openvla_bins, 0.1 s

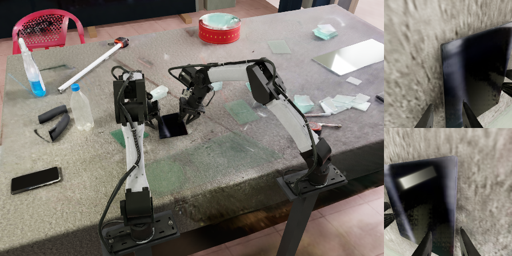R -34 -29 1379, -42 73 53, 88 18 44, 30. L -140 -14 1362, 42 62 66, 89 -41 -19, 31. Camera 891, 0 -76 -65

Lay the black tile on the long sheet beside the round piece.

128 128 128 128 128 128 83 128 129 128 128 128 128 83
